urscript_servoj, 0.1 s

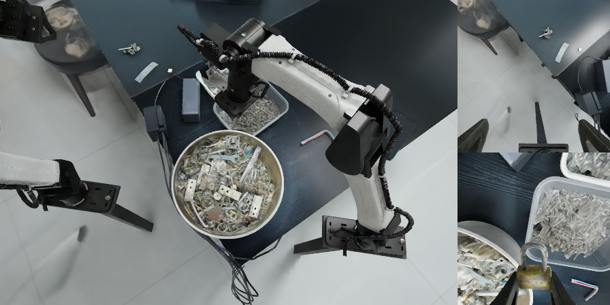R joints 56 128 126 -84 -1 -1, 245 -14 148, 2 6 -100, 84 -54 -1, 31. L joints 13 77 98 -85 6 12, 272 432 319, 46 0 -89, -1 -100 -1, 94. Camera -118 -46 770, 37 5 -93, 14 -99 0
servoj([0.9842, 2.2317, 2.1943, -1.4718, -0.0124, -0.0146]) # right
rq_move(171) # right
servoj([0.2310, 1.3415, 1.7164, -1.4755, 0.1030, 0.2151]) # left
rq_move(0) # left

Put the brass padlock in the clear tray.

servoj([0.9199, 2.2931, 2.2485, -1.4023, 0.0021, -0.2205]) # right
rq_move(255) # right
